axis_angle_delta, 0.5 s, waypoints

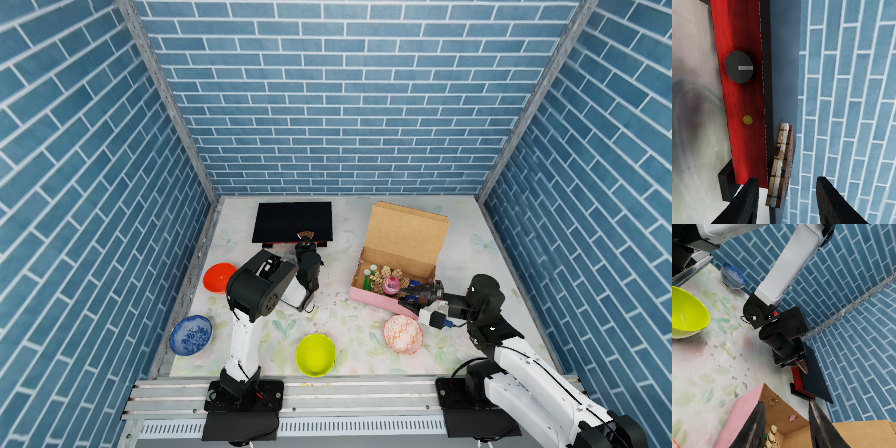R 184 -108 216, 25 96 -10, 64 -9 76, 32. L 450 166 86, 97 13 -18, 18 3 98, 43. Camera -135 77 889, 64 -2 -77, -1 -100 1

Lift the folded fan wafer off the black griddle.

right position: -1.4 0.2 2.6; rotation: 0.28 -0.88 0.39 13.1; gripper: 3.2
left position: 0.6 -0.2 1.8; rotation: -0.65 0.56 -0.52 0.8; gripper: 0.9
